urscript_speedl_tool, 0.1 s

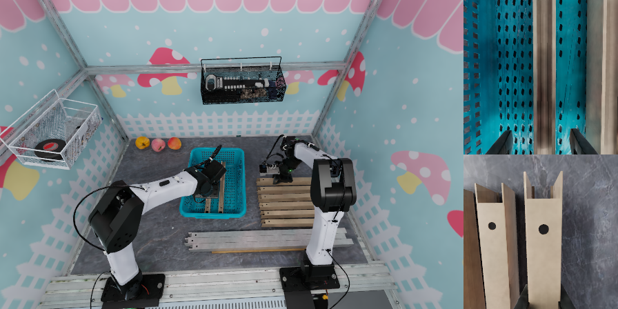R 210 751 486, -30 95 0, -4 -1 100, 19. L -101 735 418, -3 92 40, 100 3 -1, 49. Camera 795, 0 76 66, 100 -1 0

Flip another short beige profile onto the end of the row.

speedl(in_tool([0.000, -0.004, 0.004, 0.02, 0.02, -0.01]), a=5) # right
rq_move(255) # right
speedl(in_tool([-0.010, -0.013, 0.100, 0.04, -0.05, -0.02]), a=5) # left
rq_move(120) # left
